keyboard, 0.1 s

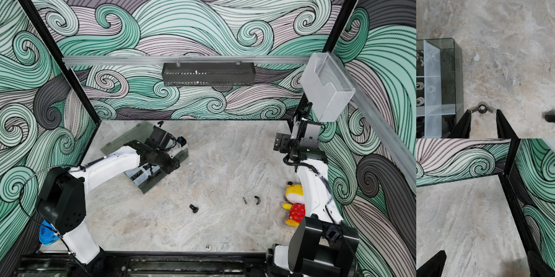R 320 621 506, 16 64 76, 98 0 -21, 92. L -148 740 484, 33 87 36, 71 2 -71, 29. Camera 866, -1 76 64, 100 1 0

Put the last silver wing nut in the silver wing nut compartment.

L> a3 r1 w14 x29
